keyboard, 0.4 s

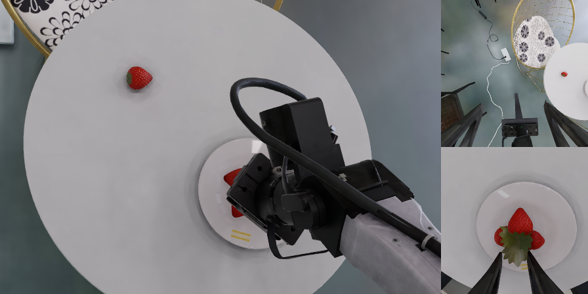R 220 660 165, -5 97 22, 83 16 -53, 36. L -261 379 369, 15 87 47, 95 0 -30, 92. Camera 700, 25 91 32, 96 -26 0

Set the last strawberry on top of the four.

R> a4 r30 w5 i5 e1 j2
